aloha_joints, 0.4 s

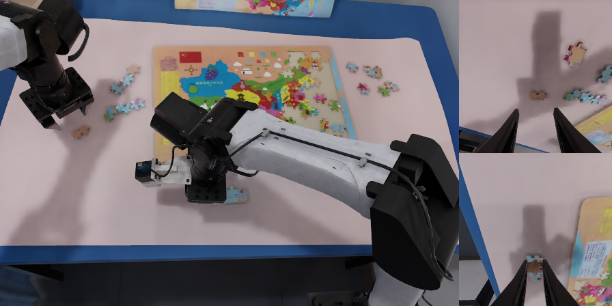R joints 51 114 83 -56 -3 -38, 235 -35 47, 0 8 -100, 100 -2 0, 25. L joints -18 120 95 -65 1 -56, 380 215 53, -1 -1 -100, 62 -79 0, 53. Camera 15 0 700, 41 -13 -90, -5 -99 12
[-0.310, 2.101, 1.659, -1.136, 0.010, -0.981, 0.56, 0.891, 1.983, 1.457, -0.981, -0.044, -0.659, 0.26]

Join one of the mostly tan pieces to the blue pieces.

[-0.310, 2.101, 1.659, -1.136, 0.010, -0.981, 0.56, 0.924, 2.062, 1.497, -0.955, -0.068, -0.652, 0.20]
